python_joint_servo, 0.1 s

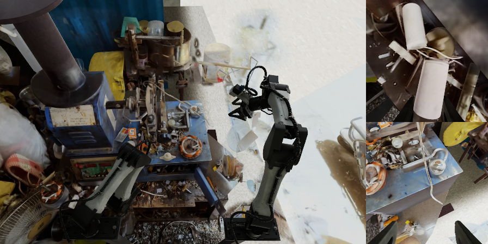R joints -10 123 112 -67 -49 -74, 469 -264 163, 26 71 -65, 94 -35 -1, 67. L joints -34 168 28 58 -36 -91, 183 308 -242, 41 44 -80, 83 -54 13, 32. Camera -142 -29 933, 57 -1 -82, 0 -100 2
right.servo_j([-0.172, 2.149, 1.946, -1.163, -0.849, -1.291])
right.gripper.move(0.067)
left.servo_j([-0.589, 2.938, 0.482, 1.007, -0.632, -1.581])
left.gripper.move(0.032)

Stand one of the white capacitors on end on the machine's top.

left.servo_j([-0.598, 2.929, 0.483, 0.981, -0.634, -1.595])
left.gripper.move(0.022)
